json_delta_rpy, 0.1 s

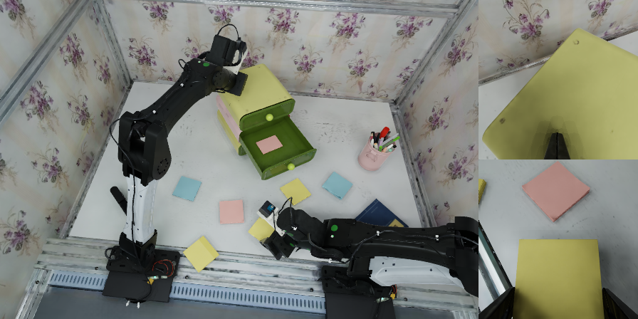R 106 -55 58, 33 51 -79, 84 -55 -1, 77. L 526 88 240, 68 -27 -68, -37 -93 -1, 0. Camera -196 28 875, 56 3 -83, 9 -100 2

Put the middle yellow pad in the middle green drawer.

{"right": {"position": {"x": -0.2, "y": 0.4, "z": 0.2}, "rotation": {"roll": 0.2, "pitch": 0.2, "yaw": 0.1}, "grip": 0.38}, "left": {"rotation": {"roll": -0.2, "pitch": 0.2, "yaw": 0.0}, "grip": 0.01}}
